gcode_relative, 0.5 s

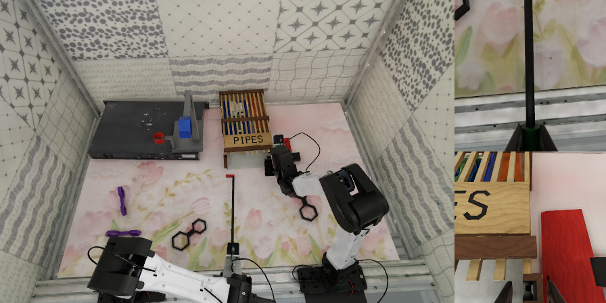R 424 -186 48, 81 1 -58, 1 -100 0, 33. L 10 0 68, 49 -3 -87, -9 -100 -2, 17. Camera -138 5 928, 57 -1 -82, -5 -100 -2

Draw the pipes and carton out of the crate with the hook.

T1 G91 G1 X-0.5 Y0.3 Z-0.8 A0.0 B0.2 C0.1 S27.7
T2 G91 G1 X0.0 Y0.0 Z0.0 A0.0 B0.0 C0.0 S0.0
